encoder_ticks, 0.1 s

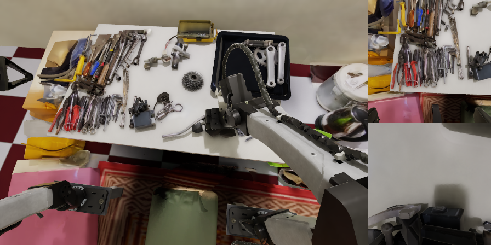R joints 23 97 55 -30 -7 13, 313 -145 45, 23 24 -94, 21 -96 -19, 77. L joints 14 77 98 -84 6 11, 272 351 321, 47 2 -88, 3 -100 0, 93. Camera 102 -84 618, 32 9 -94, 12 -99 -6
2306,3154,2672,1711,1963,2198,77,2206,2919,3163,1094,2112,2172,93

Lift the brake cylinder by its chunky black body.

2308,3148,2688,1686,1966,2199,37,2206,2919,3163,1094,2112,2172,54
